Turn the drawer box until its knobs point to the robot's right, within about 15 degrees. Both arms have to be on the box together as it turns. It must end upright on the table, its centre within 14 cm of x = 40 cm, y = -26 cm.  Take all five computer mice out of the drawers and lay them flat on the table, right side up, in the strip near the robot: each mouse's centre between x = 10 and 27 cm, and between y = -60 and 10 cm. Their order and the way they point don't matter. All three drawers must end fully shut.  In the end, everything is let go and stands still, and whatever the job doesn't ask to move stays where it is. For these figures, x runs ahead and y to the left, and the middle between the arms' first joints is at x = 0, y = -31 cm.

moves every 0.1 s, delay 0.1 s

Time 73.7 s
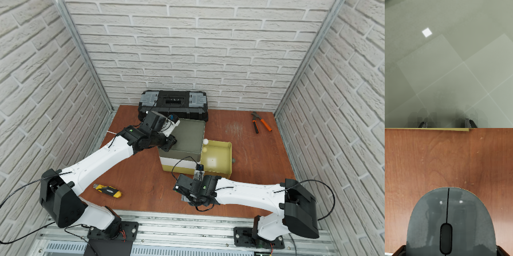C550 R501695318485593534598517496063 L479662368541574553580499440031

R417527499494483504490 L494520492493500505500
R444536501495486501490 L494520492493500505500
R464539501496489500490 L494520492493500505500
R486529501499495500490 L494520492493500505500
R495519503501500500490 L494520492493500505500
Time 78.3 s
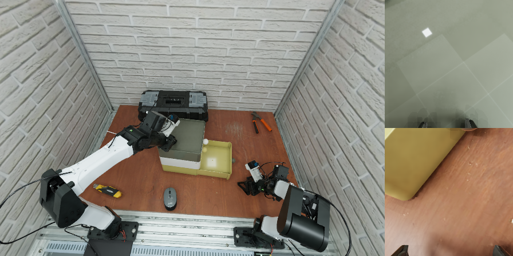C550 R567713341449572548583526549064 L479662368541574553580499440031

L494520492493500505500
L494520492493500505500
R498495507501498502500 L494519492493500505500
R496486524511491504500 L494520492493500505500
R494475545524481506500 L494520492493500505500
R491465560536473507500 L494520492493500505500
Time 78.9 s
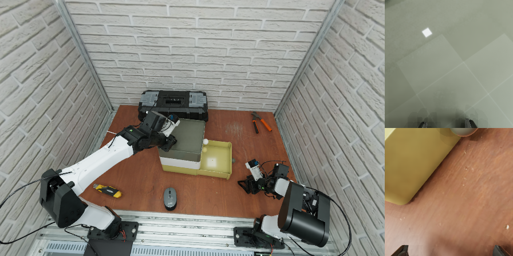C550 R568713342448571547583527550064 L479662368541574553580499440031

R490458563544471507500 L494520492493500505500
R489460550541475506500 L494520492493500505500
R488468528530482505500 L494520492493500505500
R489476512519487504500 L494520492493500505500
R490481506513491504500 L494520492493500505500
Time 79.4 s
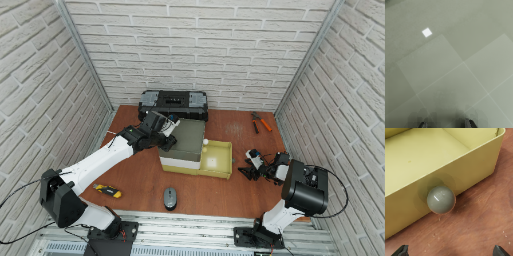C550 R568706361433552554566507575064 L479662368541574553580499440031

R492484505509493504500 L494520492493500505500
R493486504507495504500 L494520492493500505500
R493487504506495504500 L494520492493500505500
R494487504506496503500 L494520492493500505500
R494487504506496503500 L494520492493500505500
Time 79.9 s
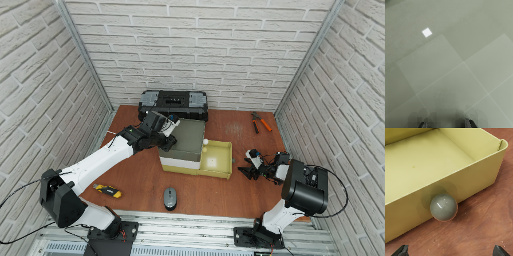C550 R567704362432549554564504577064 L479662368541574553580499440031

R494487504506496503500 L494520492493500505500
R494488503506496503500 L494520492493500505500
R494488503505496503500 L494520492493500505500
R495489503505496503500 L494520492493500505500
R495490503504497503500 L494520492493500505500
R495490503504497503500 L494519492493500505500
R496491502504497502500 L494519492493500505500
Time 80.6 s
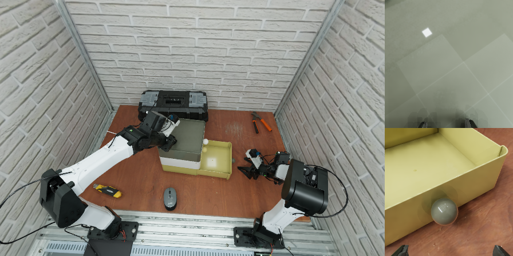C550 R566703362431547554563503578064 L479662368541574553580499440031

R496491502504497502500 L494520492493500505500
R496492502503497502500 L494520492493500505500
R496492502503497502500 L494520492493500505500
R496491502503497502500 L494520492493500505500
R496492502503498503500 L494520492493500505500
R496492501503498503500 L494520492493500505500
R496492501503498503500 L494520492493500505500
R496493501502498503500 L494520492493500505500
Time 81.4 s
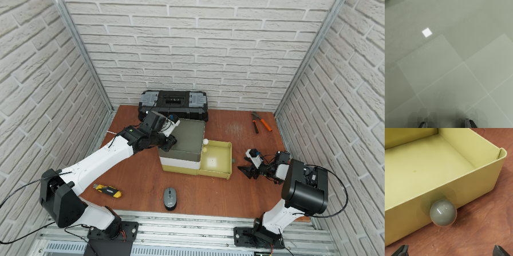C550 R566703363431547555563502578063 L479662368541574553580499440031

R496493501502498503500 L494520492493500505500
R496493501502498503500 L494520492493500505500
R496493501502498503500 L494520492493500505500
R486500508504494505500 L494520492493500505500
R476508515505491507500 L494520492493500505500
R464511517505489508500 L494520492493500505500
R460506517506489507500 L494520492493500505500
R452496517507489506500 L494520492493500505500
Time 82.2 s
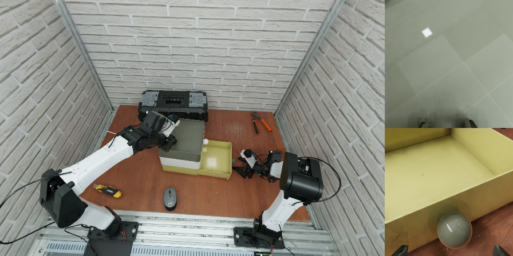C550 R558708365424543548555505583063 L479662368541574553580499440031

R446493516507488506500 L494520492493500505500
R439493515506488506500 L494520492493500505500
R437493515505489506500 L494520492493500505500
R440493516504491506500 L494520492493500505500
R443493517504492505500 L494520492493500505500
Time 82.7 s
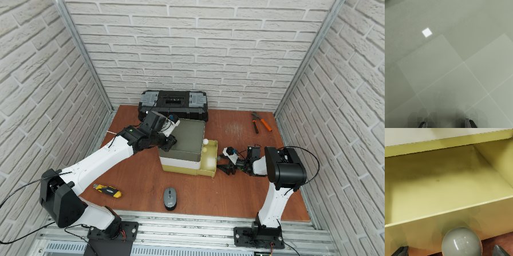C550 R537709369414537535539504592063 L479662368541574553580499440031

R454494517503494504504 L494520492493500505500
R462494515503496502500 L494520492493500505500
R471495513503498501500 L494520492493500505500
R475497511502498501500 L494520492493500505500
R484498509 L494520492493500505500
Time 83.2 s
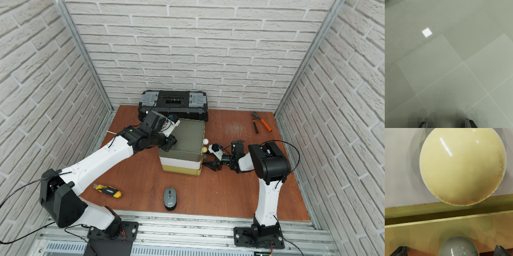C550 R516708372408532524527503596065 L479662368541574553580499440031

R492499508 L494520492493500505500
R508495503 L495519492493500505500
R524492500503500500500 L495518492493500504500
R534480497503498500496 L495518492493500504500
R538467494503497500500 L495518492493500504500
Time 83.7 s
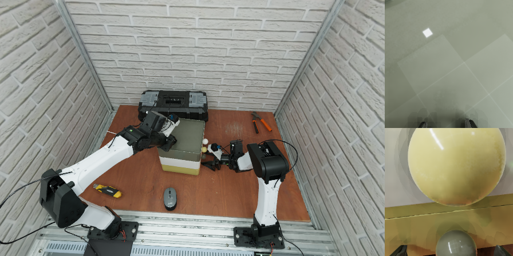C550 R518709373408532524527505596065 L479662368541574554580499440031

R527448491504494501489 L495518492493500505500
R515439490503492501490 L495519492493500505500
R506456490501493501494 L495518492493500505500
R502477489498495501500 L495518492493500505500
R501496488496497501500 L495518492493500504500
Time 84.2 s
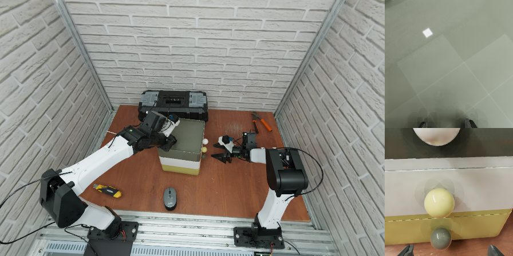C550 R527691373408531523524499597055 L479662368541574554580499440031

R501499492497498501500 L495518492493500505500
R500497495 L495518492493500505500
R501496497 L495518492493500505500
R501495498 L495518492493500505500
R500495498 L495519492493500505500
